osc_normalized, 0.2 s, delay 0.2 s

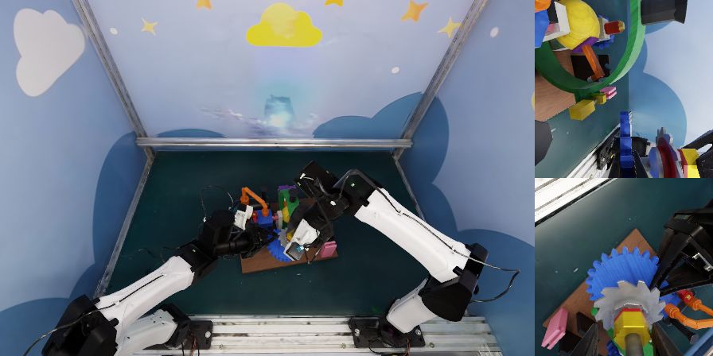R 194 -30 246, 0 40 -92, 51 79 35, 43. L 217 30 191, 32 -88 -35, 0 -37 93, 8. Camera -132 60 879, 64 -2 -77, -1 -100 2

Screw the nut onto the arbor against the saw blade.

[0.000, 0.013, -0.027, 0.004, -0.030, 0.055, 0.10, -0.002, 0.001, -0.003, -0.003, 0.003, -0.002, 1.00]
